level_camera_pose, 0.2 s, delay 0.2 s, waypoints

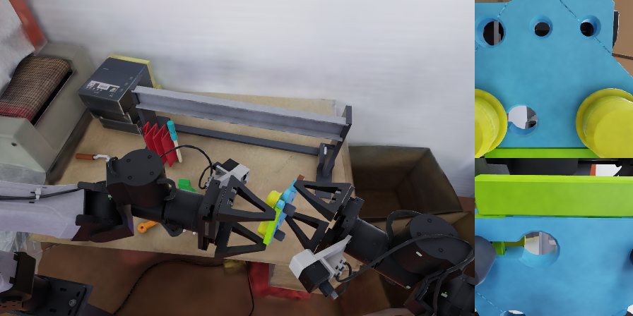R 98 439 222, -82 2 57, 8 -98 16, 81. L 36 412 165, 97 5 -25, 9 -98 17, 79. Camera 673, 0 81 58, 100 0 0
R524610305418502557508402516081 L509603291597505475509402517079

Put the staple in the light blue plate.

R524610305418502557508402516066 L509604293597505477509402517068
